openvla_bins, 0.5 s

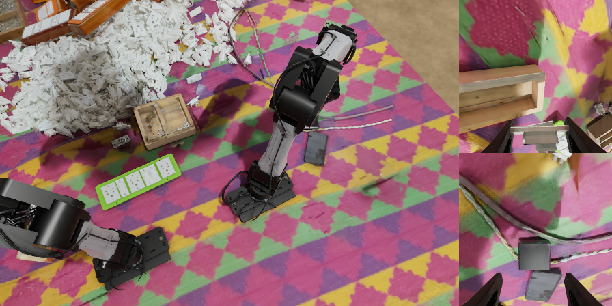R 268 -167 926, 3 43 90, 100 5 -6, 66. L -520 140 767, 3 10 99, 8 -99 10, 55. Camera 864, 1 -42 -91

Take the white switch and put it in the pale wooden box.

128 128 128 128 128 129 181 128 128 128 128 128 128 115
